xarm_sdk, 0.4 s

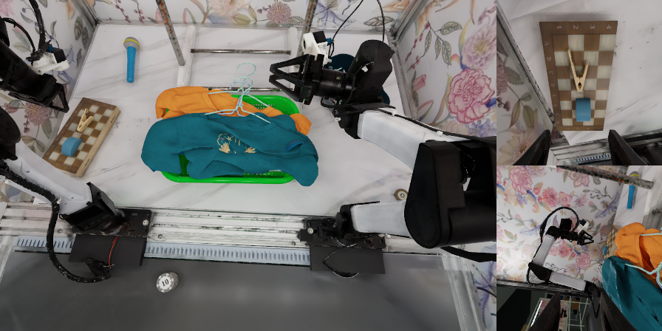R 293 -99 265, 19 98 0, 17 -4 -98, 39. L 269 462 153, 0 -1 -100, -24 -97 1, 59. Camera -104 -58 700, 38 2 -92, 5 -100 0
right.set_servo_cartesian([292.6, -99.2, 265.5, -90.2, -10.3, -10.9])
right.set_gripper_position(351)
left.set_servo_cartesian([268.5, 461.8, 152.7, 179.6, 0.0, -14.1])
left.set_gripper_position(527)

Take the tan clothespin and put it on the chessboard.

finish()
